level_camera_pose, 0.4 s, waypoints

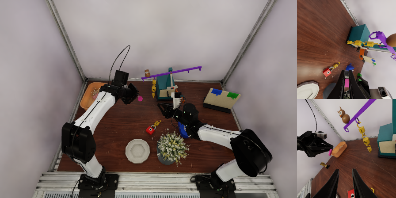R 87 693 505, -71 18 68, 65 54 53, 28. L -54 671 554, 46 73 50, 65 -66 37, 9. Camera 894, 2 79 62, 100 -2 0
R522673376429518568565554553028 L486668389546573550565434537009

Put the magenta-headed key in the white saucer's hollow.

R520671376427515567562555555028 L498669388552562559545422543000
